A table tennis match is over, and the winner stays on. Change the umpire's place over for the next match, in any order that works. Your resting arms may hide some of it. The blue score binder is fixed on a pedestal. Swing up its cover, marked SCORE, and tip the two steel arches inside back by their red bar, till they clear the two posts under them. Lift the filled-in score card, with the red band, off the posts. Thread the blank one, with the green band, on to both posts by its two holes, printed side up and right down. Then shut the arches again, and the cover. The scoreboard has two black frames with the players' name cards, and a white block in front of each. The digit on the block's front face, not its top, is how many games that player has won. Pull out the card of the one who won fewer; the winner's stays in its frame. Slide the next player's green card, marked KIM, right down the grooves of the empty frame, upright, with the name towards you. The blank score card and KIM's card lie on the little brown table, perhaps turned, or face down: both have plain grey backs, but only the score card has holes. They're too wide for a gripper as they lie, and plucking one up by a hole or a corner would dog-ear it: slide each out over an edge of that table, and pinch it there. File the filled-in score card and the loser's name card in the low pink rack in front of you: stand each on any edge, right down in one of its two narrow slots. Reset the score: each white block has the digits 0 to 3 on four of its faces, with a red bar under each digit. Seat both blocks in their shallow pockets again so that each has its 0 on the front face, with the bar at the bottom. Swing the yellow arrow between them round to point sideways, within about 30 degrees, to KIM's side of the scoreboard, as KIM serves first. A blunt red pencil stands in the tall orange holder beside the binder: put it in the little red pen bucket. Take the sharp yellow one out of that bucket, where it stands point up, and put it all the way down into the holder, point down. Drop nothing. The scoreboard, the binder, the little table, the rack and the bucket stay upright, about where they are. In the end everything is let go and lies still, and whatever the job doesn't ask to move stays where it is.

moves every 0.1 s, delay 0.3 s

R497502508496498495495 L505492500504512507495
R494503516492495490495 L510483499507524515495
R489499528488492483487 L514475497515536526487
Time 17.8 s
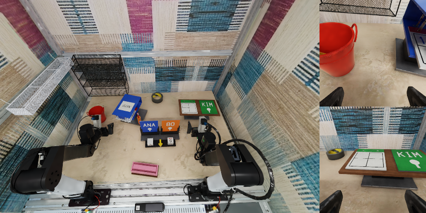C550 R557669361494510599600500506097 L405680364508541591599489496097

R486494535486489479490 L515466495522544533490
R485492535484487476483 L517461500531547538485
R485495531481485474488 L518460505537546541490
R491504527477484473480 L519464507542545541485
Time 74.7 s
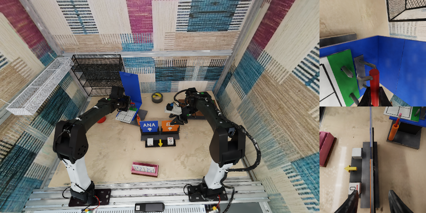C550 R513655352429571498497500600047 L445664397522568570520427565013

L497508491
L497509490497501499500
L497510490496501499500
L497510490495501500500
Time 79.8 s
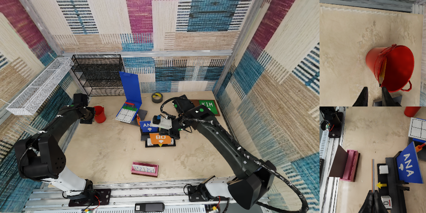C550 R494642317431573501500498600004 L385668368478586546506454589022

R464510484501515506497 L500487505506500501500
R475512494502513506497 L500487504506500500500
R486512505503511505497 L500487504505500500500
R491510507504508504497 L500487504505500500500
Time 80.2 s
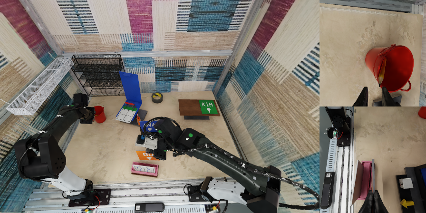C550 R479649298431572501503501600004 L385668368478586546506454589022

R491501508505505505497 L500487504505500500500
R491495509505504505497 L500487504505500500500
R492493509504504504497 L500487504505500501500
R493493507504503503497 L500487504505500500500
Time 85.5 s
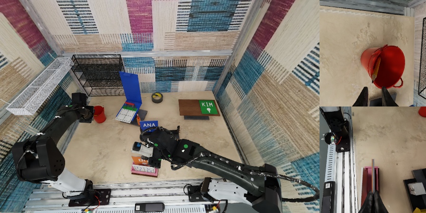C550 R477653297429570506510501599004 L385665369478583550506450586022

R497498504
R497497504
R497498504
R497498504
R497498504
R497498504
R497498504
R497497504
R497498503
R498498503
R499499502
R499499502
R500499502
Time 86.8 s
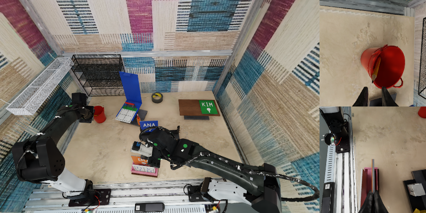C550 R476652298428569507510501599004 L385665369478583550506450586022

hold
hold
hold
hold
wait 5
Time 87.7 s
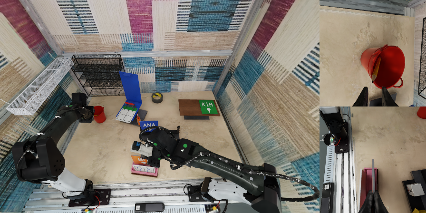C550 R476652298428569507511501599004 L385665369478583550506450586022

hold
R499503500
R499506501499500498497
R499508501
R499510501498500497497
R500510501498500497496
R500509501498500497496
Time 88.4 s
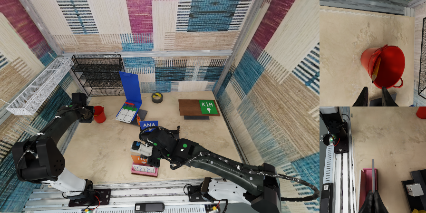C550 R476653298429570508511500599004 L385665369478583550506450586022

R500510501498500497496
R500510501498500497496
R500509500498500497497
R500510500498500497497
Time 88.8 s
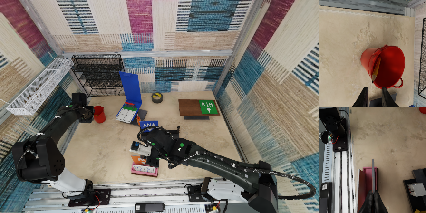C550 R475655299431572507511502599004 L385665369478583550506450586022

R500510500498500497496
R500509500498500497497
R500510500498500497496
R500510500498500497496
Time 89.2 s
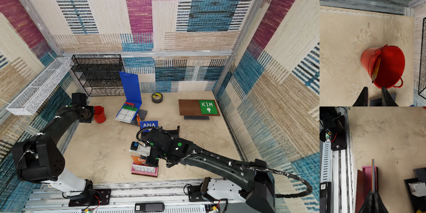C550 R475658299433574506512503599004 L385665369478583550506450586022

R500508499498499498497
R502508499499500499497
R504509498
R506511498501501500497
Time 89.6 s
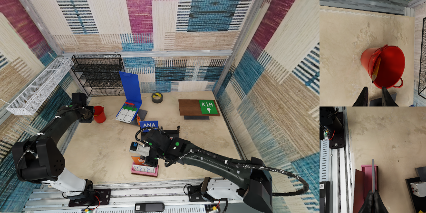C550 R474661300435576505512504599004 L385665369478583550506450586022

R507512497
R507512497
R506509497502501501497
R505509498
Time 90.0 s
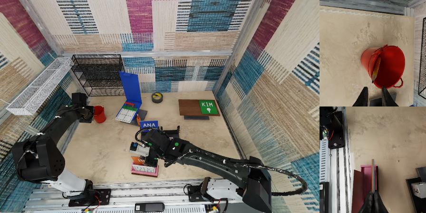C550 R475663300435576505512504599004 L385665369478583550506450586022

R505510498
R504510499502501501497
R505510499
R506513498
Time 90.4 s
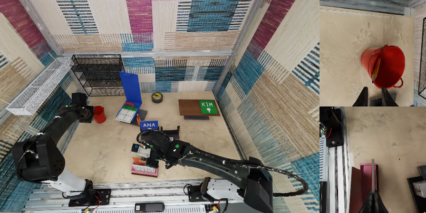C550 R475664299434575506513503599004 L385665369478583550506450586022

R506515498501502500497
R500500500500500500497
R500500500500500500496
hold
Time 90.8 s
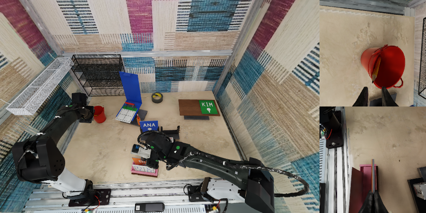C550 R474665299431572507512502599004 L385665369478583550506450586022

R501502499
R501502499
R502505499
R503508499500501498497
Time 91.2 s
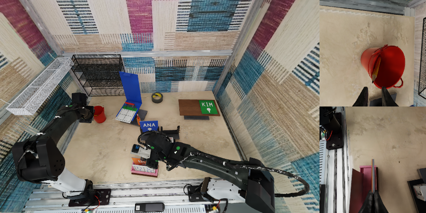C550 R474665299431572507513502599004 L385665369478583550506450586022

R504511499
R505513499501501497497
R506516499501501497497
R507518499501501496497
R508517499501501496497
R500500500500500500497
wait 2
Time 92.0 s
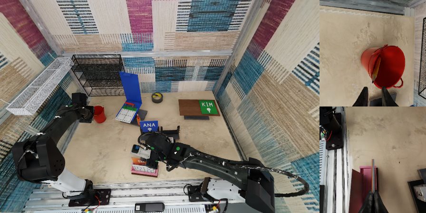C550 R474665299430571508513502599004 L385665369478583550506450586022

hold
R501503499
R503506500501501498497
R504509500
R505512500
R506515499501501497497
R507517499501501496497
R508517499500502496496
R509520499500502495496
R510523498500502495496
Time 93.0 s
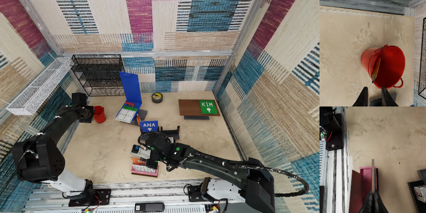C550 R473665299430571508512501599004 L385665369478583550506450586022

R500500500500500500497
hold
hold
hold
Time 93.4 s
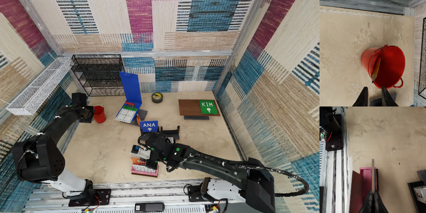C550 R473665299429570508513501599004 L385665369478583550506450586022

hold
R500501500500500500518 L503503499495503494500
R500501500500500500518 L505507499490506488500
R500501500500500500514 L504509501488507483500
R501502499 L504507501488507482500
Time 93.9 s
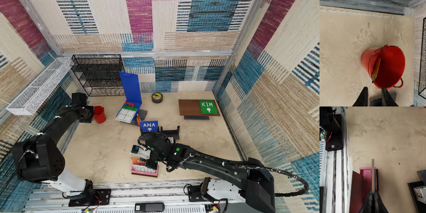C550 R473665299429570508513501599005 L385665369478584550506450586022

R510497497499500499500 L505504500490506485500
R518492496499500498500 L506501499493505488500
R523488494 L506499499495505491500
R522488494499499498500 L504497499496504494500
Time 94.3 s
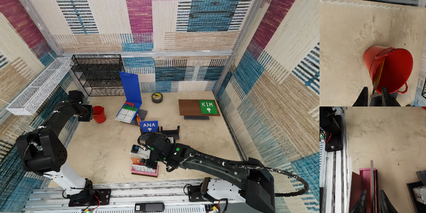C550 R473665300429570509513500599020 L383669371493591541502459591022

R519489494 L503497500498503496500
R516493493498498498500 L504496499499502497500
R514495493498498498500 L504496498
R513494493 L503496498
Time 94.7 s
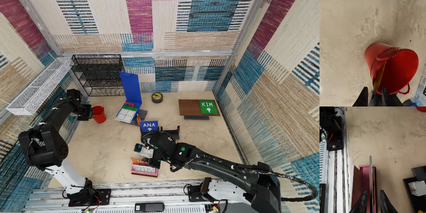C550 R477660300429570511514499599020 L383669372500593537501463593022

R511494494 L502496499
R509497494 L501497499500500500500
R507500494 L501497499
R504503493 L501497499
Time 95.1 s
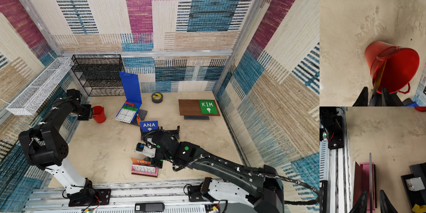C550 R480658300429570511514499599020 L384669372502593537501463593022

R501504494 L501497499
R501504494 L501497499
R501504495 L501497499
R501504496 L501497499
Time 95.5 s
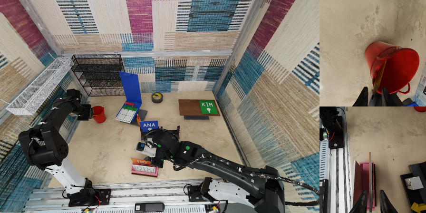C550 R480657300430570511514499599020 L384670371502593537501463593022

R501504496 L501498499
R501504496 L501497499
R501504496 L501497499
R501504496 L501497500
R501504496 L501497500
R502504496 L501497500
R501504496 L501497500
R501504496 L501497500
R501504496 L501497500
R501504496 L501497500
R501504496 L501497500
R502504496 L501497500
R502504497 L500497500
R502504498 L500497500
R502504498 L500497501
R502504498 L500497501
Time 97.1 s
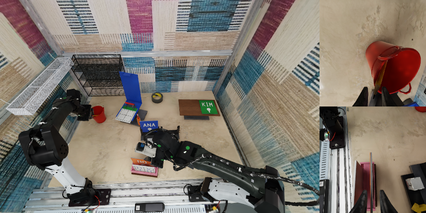C550 R480657299429570510513500599020 L384670371502593537501463593022

R502504499 L500497501
R502504499 L500497501
R502504498 L500497501
R502504499 L500497501
R502504499 L500497501
R502504499 L500497501
R502504499 L500497501
R502504498 L500497501
R502504499 L500497501
R502504499 L500497501
R502504499 L500497501
R502504499 L500498500
R502503499
R502504499
R502504499
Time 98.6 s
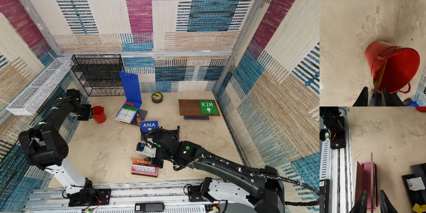C550 R480657299429570509513500599020 L384669371502593537501463593022

R502503499 L502501503499500501500
R502503499 L504502506497499501500
R502503499 L501501511
R502503499 L498505515498499502500
R502503499 L498516515496499501500
R502503499 L499522513495499500500
R502503499 L500522514495499499500
R501502499 L500520513496499499500
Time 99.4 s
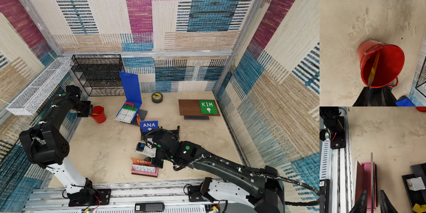C550 R480657299429570509513500599020 L384665376500592540502460592022

L499518511496499500500
L500518509496499500500
L500517509496499500500
L500518509496499500500
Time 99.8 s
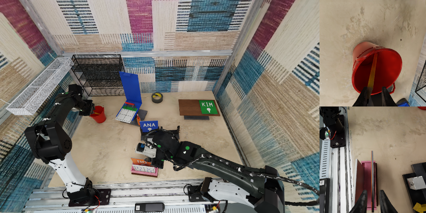C550 R480658299430571509513501599020 L384667380501592539502461592022

L499518507496499500500
L499518504496499500500
L499517502495499500500
L498515501496499500478
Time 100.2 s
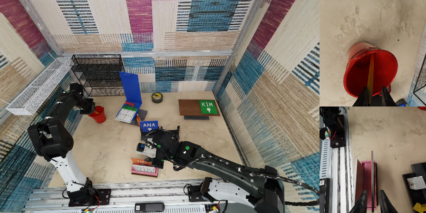C550 R480658299430571509513501599020 L384667383501592540502460592022

L497514502497499499478
L498515501497499499493
L498516501497500500494
L499516502497500499494
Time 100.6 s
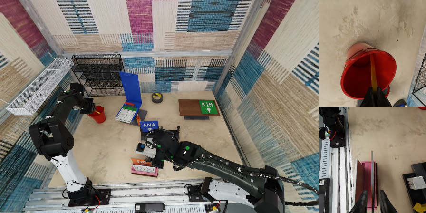C550 R480658299430571509513501599020 L384667383501592539502461592007

L499516502497500499494
L499516502497500499494
L500515502497500499494
L500515502497500499494
L500515502497500499494
L500516502497500499494
L500516502497500499494
L500514502
L500513502
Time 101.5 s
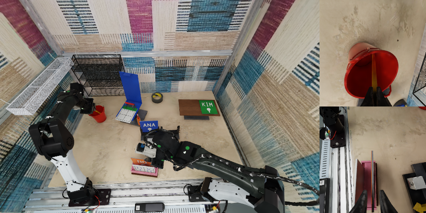C550 R480658299430571509513501599020 L384667383501592539502461592007

L500513501
L499513501
L500513502
L500513502
L500513502
L500513501
L500513501
L500513501
L500513501
L500513501
L500513501
L500513501
L500512501
L500512500
L500512498497500500494
L500512498497500500494
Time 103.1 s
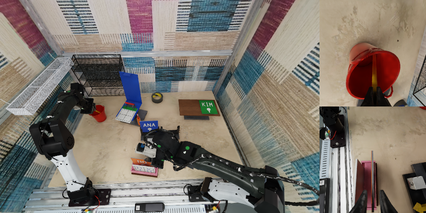C550 R480658299430571509513501599020 L384668384501592540502460592007

L500512498497500500494
L500512497497499500494
R506502506490504499500 L499498489496499501494
R512503512480508498500 L498483481496498502494
R517497523472513499500 L498473475496499502494
R518488529468516502500 L498463472496499502494
R518481529467518505505 L501451471498500500494
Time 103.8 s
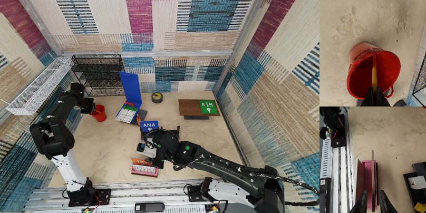C550 R481659299431572507514504599020 L384668384501592540502460592007

R519480528467518507505 L503440473500500499494
R519482526466518507500 L502438479500501499494
R520483527466518508500 L502442483498501499494
R519484528467518508500 L519448491501507498494
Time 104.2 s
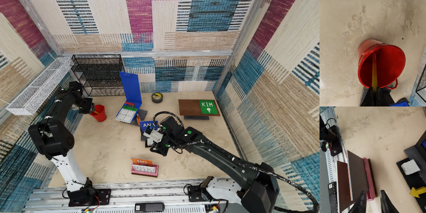C550 R488657312431572502534531589024 L385663380502594534501466594007

R520485529467519509500 L537462496502512496494
R520486529467519509505 L560469494505519493494
R520487530467519509505 L578463495511524491494
R520488530467518509500 L586464496514524489494
